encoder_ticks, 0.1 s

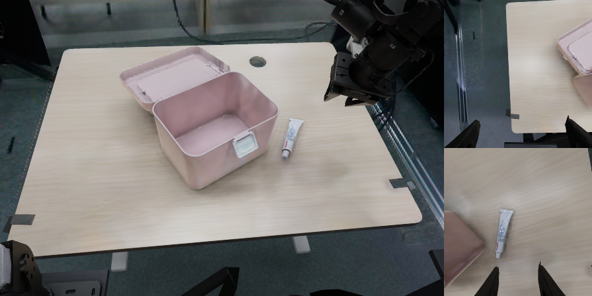R joints 43 104 89 -58 10 57, 317 -141 150, 33 7 -94, -23 -96 -15, 39. L joints 13 77 99 -84 7 11, 277 446 325, 49 0 -87, 1 -100 1, 92. Camera -119 136 566, 61 -8 -79, -7 -100 4
2541,3237,3058,1390,2167,2694,39,2200,2928,3178,1095,2130,2179,92

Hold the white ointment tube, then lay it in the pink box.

2563,3284,3087,1419,2180,2749,38,2200,2928,3178,1095,2130,2179,92
